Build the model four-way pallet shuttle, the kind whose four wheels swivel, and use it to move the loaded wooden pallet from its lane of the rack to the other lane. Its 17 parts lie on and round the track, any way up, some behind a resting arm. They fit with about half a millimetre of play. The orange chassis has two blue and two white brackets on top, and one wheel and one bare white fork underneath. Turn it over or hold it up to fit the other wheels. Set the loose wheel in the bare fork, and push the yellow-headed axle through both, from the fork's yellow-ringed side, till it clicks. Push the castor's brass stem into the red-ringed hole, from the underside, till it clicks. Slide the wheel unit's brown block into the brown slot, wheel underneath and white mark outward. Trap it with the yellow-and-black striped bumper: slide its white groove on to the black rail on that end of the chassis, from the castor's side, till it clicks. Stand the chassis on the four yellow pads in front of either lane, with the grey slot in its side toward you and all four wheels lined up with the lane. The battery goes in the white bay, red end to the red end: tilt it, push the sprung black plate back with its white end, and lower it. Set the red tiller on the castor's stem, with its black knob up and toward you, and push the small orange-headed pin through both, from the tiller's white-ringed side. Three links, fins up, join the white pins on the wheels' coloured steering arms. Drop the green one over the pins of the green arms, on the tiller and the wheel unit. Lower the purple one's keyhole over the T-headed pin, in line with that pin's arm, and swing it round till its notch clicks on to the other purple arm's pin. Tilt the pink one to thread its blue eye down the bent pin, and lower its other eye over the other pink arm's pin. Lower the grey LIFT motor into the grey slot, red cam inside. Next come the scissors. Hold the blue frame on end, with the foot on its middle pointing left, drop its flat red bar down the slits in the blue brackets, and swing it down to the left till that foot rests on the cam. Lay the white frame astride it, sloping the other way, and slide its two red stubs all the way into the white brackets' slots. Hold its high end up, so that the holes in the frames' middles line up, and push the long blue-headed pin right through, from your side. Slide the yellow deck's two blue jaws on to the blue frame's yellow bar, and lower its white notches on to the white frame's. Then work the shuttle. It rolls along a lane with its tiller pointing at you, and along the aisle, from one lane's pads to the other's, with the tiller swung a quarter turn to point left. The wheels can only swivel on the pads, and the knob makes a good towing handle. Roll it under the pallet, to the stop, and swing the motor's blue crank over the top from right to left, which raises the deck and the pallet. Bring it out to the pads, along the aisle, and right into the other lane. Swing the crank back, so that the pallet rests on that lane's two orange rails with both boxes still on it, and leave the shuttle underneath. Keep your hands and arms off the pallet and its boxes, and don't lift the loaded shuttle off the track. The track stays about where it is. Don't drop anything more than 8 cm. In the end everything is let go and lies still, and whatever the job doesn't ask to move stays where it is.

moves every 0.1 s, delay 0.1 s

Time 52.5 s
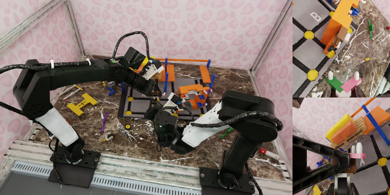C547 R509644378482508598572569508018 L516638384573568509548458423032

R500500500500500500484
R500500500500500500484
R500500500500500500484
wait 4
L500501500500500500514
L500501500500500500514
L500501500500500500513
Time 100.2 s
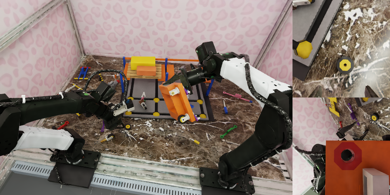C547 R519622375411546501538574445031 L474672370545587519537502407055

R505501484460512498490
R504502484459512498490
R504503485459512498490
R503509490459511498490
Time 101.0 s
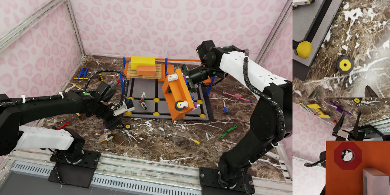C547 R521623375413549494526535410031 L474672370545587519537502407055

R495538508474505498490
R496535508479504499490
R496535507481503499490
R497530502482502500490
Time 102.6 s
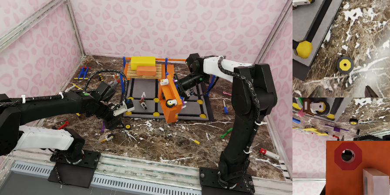C547 R519644386415550488523516404031 L474672370545587519537501407055

R500512486484502500490
R500512486484502500490
R500512485483502500490
R501511486485502500490
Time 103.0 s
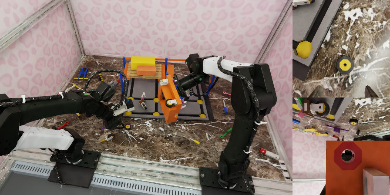C547 R518645386414550487523514404031 L474672370545587519537501407055

R501508487488501499490
R501503491492500500490
R500500495496500500490
R500499498
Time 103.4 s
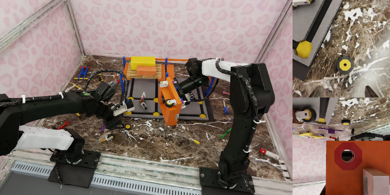C547 R519648383415549483522503402031 L474672370545587519537501407055

hold
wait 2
L506509501500501499500
L511517502
L512517503
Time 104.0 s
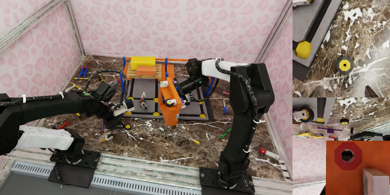C547 R519648383414549482522502402031 L475672370545587519536501407055

L510519503
L508516504
L508515505
L505513504
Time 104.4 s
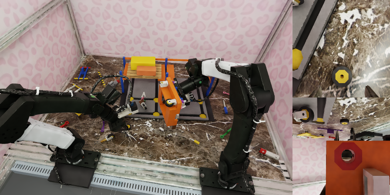C547 R519648383414549482522502402031 L479677370545588517534500406055

L504512503
L503511503
L502513502
L500512501
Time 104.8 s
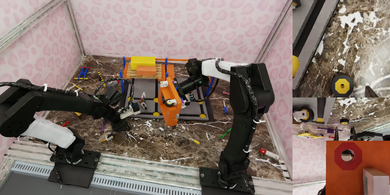C547 R519648383414549482522502402031 L481680371546587517534501406055

L500512501
L501512501
L500510500
L498508499
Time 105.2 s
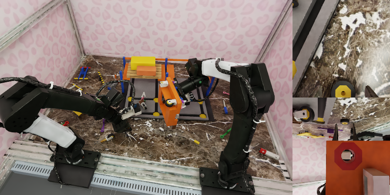C547 R519648383414549482522502402031 L482682372546587518535501406055

L497506499
L496506499
L495506498
L495507498
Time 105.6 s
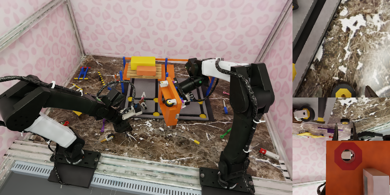C547 R519647383414549482522503402031 L482682372546587518535501406055

L496506498
L498502500
hold
hold
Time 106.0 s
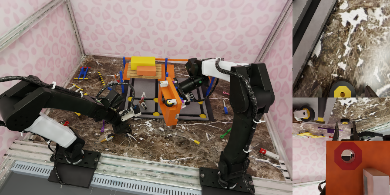C547 R519647383414549482522503402031 L481684371546587519536501407055

hold
L499501500499500500460
L499501499499500500460
L500501499499500500464
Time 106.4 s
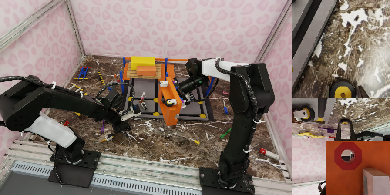C547 R519647383414549482522503402031 L481684372546587519536501407034

L500500498499501500470
L500500499499500500470
L500500499499500500470
hold
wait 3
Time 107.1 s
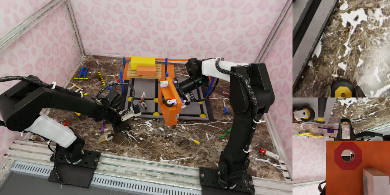C547 R519647383414549482522503402031 L482684371546587519536501407031

L501489499
L501477499
L504466501500501500490
L509459505
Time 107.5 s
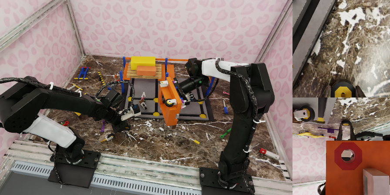C547 R519647383414549482522503402031 L481681371545587518536500407031

L510460505500502500490
L510463503499503502490
L509463501499503502490
L509463500499503502490
